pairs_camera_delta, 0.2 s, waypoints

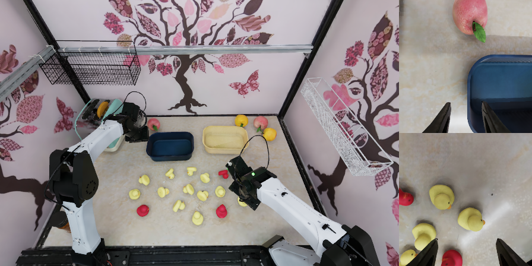R 185 249 719, 15 44 88, 74 55 -40, 74. L -278 26 885, 7 27 96, 99 -10 -5, 41. Camera 796, 0 -65 -76

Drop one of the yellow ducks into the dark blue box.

R: position x=+0 y=+12 z=-5 rotation rx=-4.0 ry=+0.9 rz=+1.8 grip=-1 | L: position x=+8 y=+2 z=+4 rotation rx=-3.9 ry=+1.2 rz=-0.1 grip=-1
